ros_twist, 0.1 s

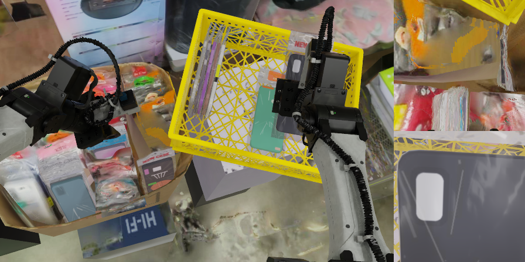R 373 -366 164, 55 -17 -82, -16 -98 10, 77. L 331 27 81, 13 -51 -85, -96 -28 2, 39. Camera 51 -79 928, 30 -8 -95, -3 -100 8

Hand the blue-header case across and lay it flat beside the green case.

right_twist: {linear: {x: -0.006, y: -0.092, z: -0.100}, angular: {x: -0.04, y: 0.40, z: -0.07}}
right_gripper: {position: 0.066}
left_twist: {linear: {x: -0.004, y: 0.003, z: -0.066}, angular: {x: 0.08, y: 0.10, z: -0.01}}
left_gripper: {position: 0.040}
